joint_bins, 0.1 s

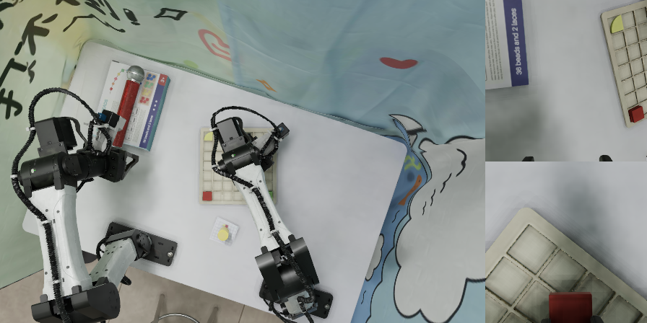R joints 41 121 91 -57 23 72, 351 -13 43, 28 -28 -92, -54 -84 9, 24. L joints 33 76 67 -76 26 29, 230 293 172, 31 -33 -89, 0 -94 34, 39. Camera 272 18 1034, 4 1 -100, 31 -95 0

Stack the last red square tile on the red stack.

135 121 119 132 127 126 51 128 128 128 128 128 128 107
